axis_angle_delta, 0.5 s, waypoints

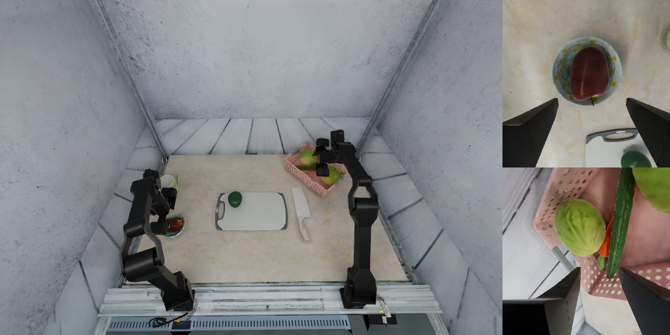R 600 -272 120, 54 31 -78, -83 6 -55, 41. L 278 394 127, 9 0 -100, 100 -3 9, 77. Camera -128 57 902, 66 0 -76, -1 -100 -1

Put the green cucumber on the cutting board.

right position: -0.3 0.1 -3.6; rotation: -0.70 -0.03 0.72 18.3; gripper: 4.0
left position: 0.0 0.0 0.0; gripper: 7.8
